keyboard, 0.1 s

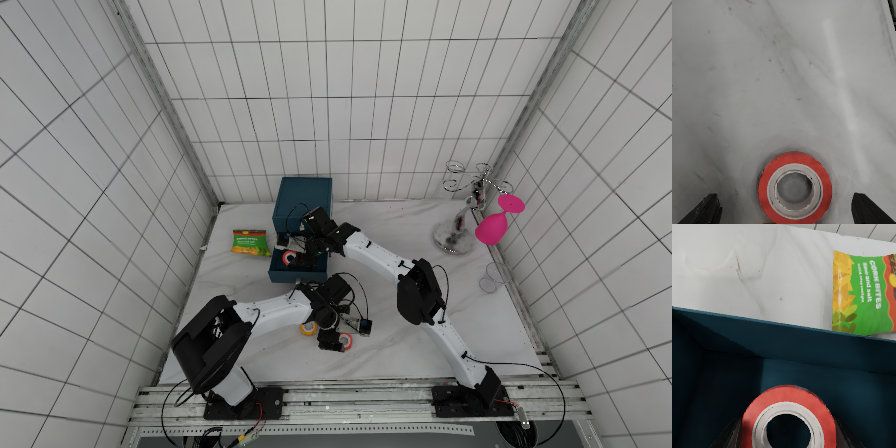R -151 757 495, -76 65 5, -4 -13 99, 53. L 19 836 272, 42 90 -10, -23 0 -97, 79. Camera 875, -1 76 64, 100 1 0

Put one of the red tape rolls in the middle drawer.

R> f1 x40 L> a1
